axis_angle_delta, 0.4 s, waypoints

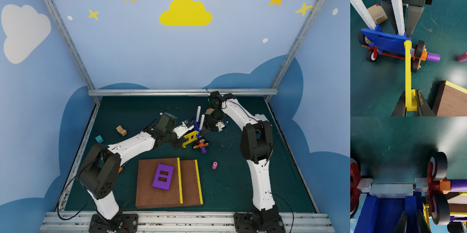R 414 -92 92, -12 49 -86, -97 -25 0, 15. L 349 1 122, 35 -61 -72, -87 -49 -1, 12. Camera -126 36 892, 63 1 -78, 0 -100 -1

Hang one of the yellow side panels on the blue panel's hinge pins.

right position: 0.0 0.0 0.0; gripper: 0.0
left position: 0.4 -0.3 -0.4; rotation: 0.25 -0.11 0.96 1.1; gripper: 0.0
